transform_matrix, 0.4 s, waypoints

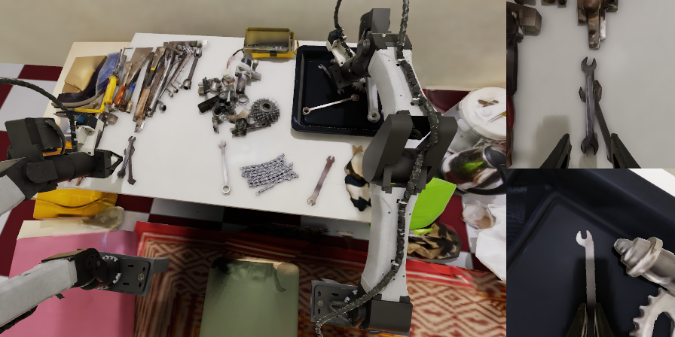R 619 -242 18, 42 23 -88, 53 -85 3, 10. L 279 355 60, 49 -1 -87, 0 -100 1, 39. Camera 102 -84 618, 32 9 -94, 12 -99 -6
right matrix: 0.737 0.528 0.423 0.619 0.474 -0.849 0.233 -0.242 0.482 0.029 -0.876 0.018; gripper: 0.010
left matrix: 0.873 0.003 0.487 0.279 0.009 -1.000 -0.011 0.355 0.487 0.014 -0.873 0.060; gripper: 0.039

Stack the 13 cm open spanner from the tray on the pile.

right matrix: 0.770 0.500 0.397 0.585 0.454 -0.866 0.211 -0.246 0.449 0.018 -0.893 0.096; gripper: 0.000
left matrix: 0.873 0.002 0.488 0.279 0.009 -1.000 -0.013 0.355 0.488 0.016 -0.873 0.060; gripper: 0.038
